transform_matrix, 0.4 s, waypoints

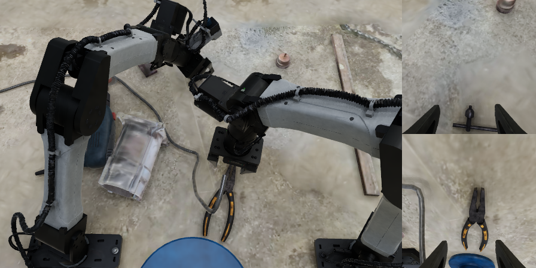R 178 -24 85, -11 12 -99, -23 -97 -9, 56. L 485 41 65, 38 -53 -76, -82 -58 0, 66. Camera -107 26 775, 47 2 -88, 2 -100 -1
right matrix: 0.967 -0.228 -0.113 0.178 -0.214 -0.970 0.118 -0.024 -0.137 -0.090 -0.987 0.085; gripper: 0.056
left matrix: 0.434 -0.818 0.377 0.485 -0.622 -0.575 -0.531 0.041 0.651 -0.004 -0.759 0.065; gripper: 0.066

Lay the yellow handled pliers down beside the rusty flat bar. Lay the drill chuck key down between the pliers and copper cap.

right matrix: 0.950 -0.258 -0.175 0.162 -0.251 -0.966 0.065 -0.025 -0.186 -0.018 -0.982 0.083
left matrix: 0.439 -0.824 0.357 0.472 -0.627 -0.566 -0.535 0.052 0.643 0.011 -0.766 0.077; gripper: 0.068
